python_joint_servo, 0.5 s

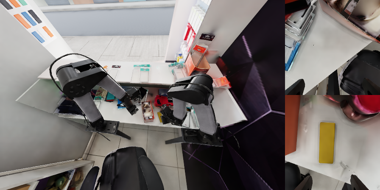R joints 56 128 19 37 11 32, 144 -140 95, 30 12 -95, 37 -93 0, 59. L joints -42 105 31 -10 2 1, 174 153 163, 5 -8 -100, -68 -73 2, 88. Camera -82 5 803, 53 10 -84, 11 -99 -5
right.servo_j([0.986, 2.242, 0.325, 0.637, 0.189, 0.567])
right.gripper.move(0.059)
left.servo_j([-0.741, 1.824, 0.539, -0.179, 0.034, 0.010])
left.gripper.move(0.088)

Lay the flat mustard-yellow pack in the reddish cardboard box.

right.servo_j([1.074, 2.357, 0.384, 0.716, 0.278, 0.683])
right.gripper.move(0.060)
left.servo_j([-0.148, 1.452, 0.289, -0.266, 0.013, -0.076])
